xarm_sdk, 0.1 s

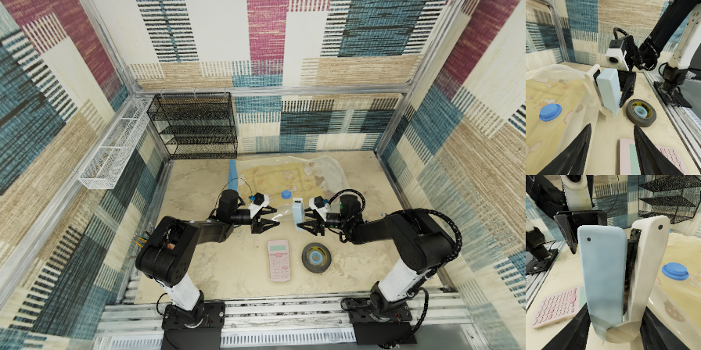R 295 -80 104, 23 95 -23, 95 -27 -15, 55. L 283 25 147, 7 -98 -19, -99 -9 12, 54. Camera -122 65 874, 64 0 -77, -3 -100 -2
right.set_servo_cartesian([295.2, -79.7, 104.4, -146.9, -73.8, 42.4])
right.set_gripper_position(496)
left.set_servo_cartesian([283.0, 25.0, 147.4, 147.4, -77.1, -52.8])
left.set_gripper_position(494)

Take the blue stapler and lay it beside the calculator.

right.set_servo_cartesian([291.5, -54.3, 129.9, -155.3, -84.0, 58.5])
right.set_gripper_position(432)
left.set_servo_cartesian([281.0, 31.0, 165.4, 147.8, -84.7, -56.7])
left.set_gripper_position(492)
